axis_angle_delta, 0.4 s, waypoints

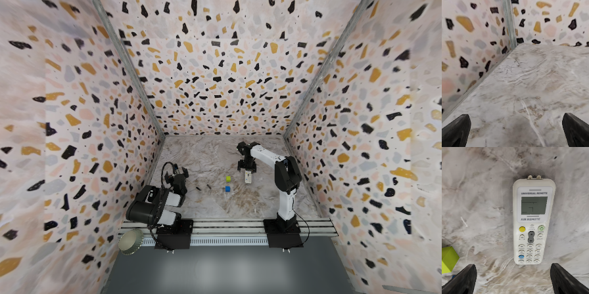R 325 -133 78, -4 -2 -100, -17 -98 3, 77. L 313 351 117, 86 46 -21, 44 -89 -13, 94. Camera -139 49 877, 66 -1 -75, -1 -100 0

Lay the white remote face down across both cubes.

right position: 0.0 -1.6 1.6; rotation: 0.71 -0.70 0.07 1.5; gripper: 7.7
left position: 0.0 0.0 0.0
